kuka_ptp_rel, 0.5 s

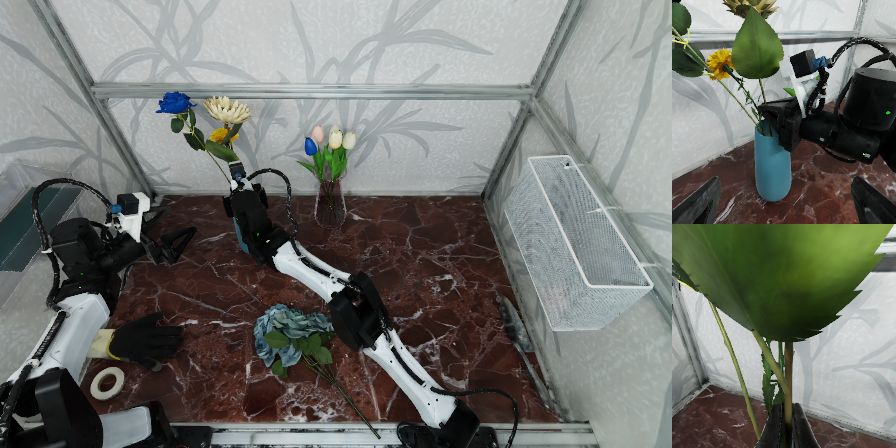R joints 48 154 144 12 28 0, 552 186 254, 94 34 1, 34 -94 -2, 4. L joints 19 73 49 13 58 8, 378 282 299, 76 -64 -10, -65 -76 2, 95. Camera -115 -63 885, 64 0 -77, 0 -100 0

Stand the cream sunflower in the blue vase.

R: PTP_REL {A1 0.06, A2 0.13, A3 0.66, A4 -1.04, A5 0.31, A6 0.25}
R: GRIP(28.1)
L: GRIP(94.8)
